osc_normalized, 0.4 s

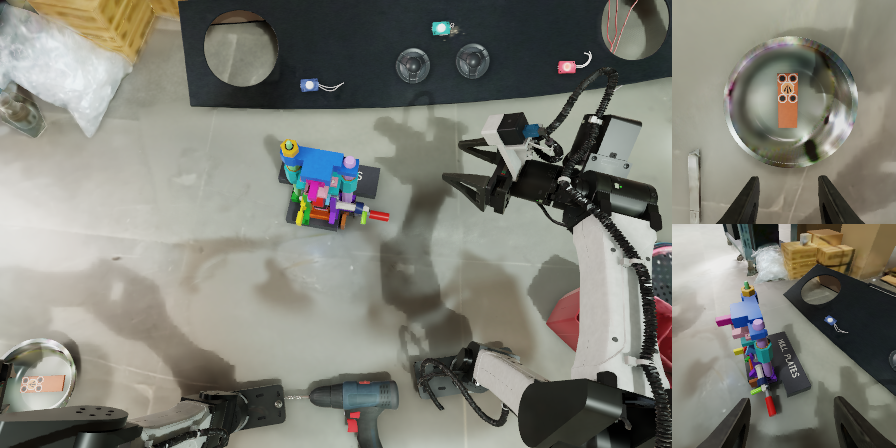R 330 -213 296, 57 74 -35, 79 -62 -2, 59. L 99 575 142, 2 20 -98, 99 -12 0, 42. Camera 87 17 829, 30 -5 -95, -15 -99 0

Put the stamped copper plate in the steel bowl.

done
